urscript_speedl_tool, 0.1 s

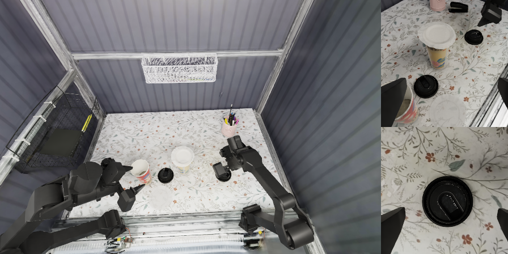R 180 781 377, -14 94 32, 91 0 40, 85. L -203 573 235, 61 60 52, 66 -1 -75, 84. Camera 898, -1 78 63, 100 1 0

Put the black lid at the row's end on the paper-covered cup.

speedl(in_tool([-0.051, -0.003, 0.160, -0.11, 0.04, 0.24]), a=5) # right
rq_move(0) # right
speedl(in_tool([0.000, 0.000, 0.000, 0.00, 0.00, 0.00]), a=5) # left
rq_move(6) # left
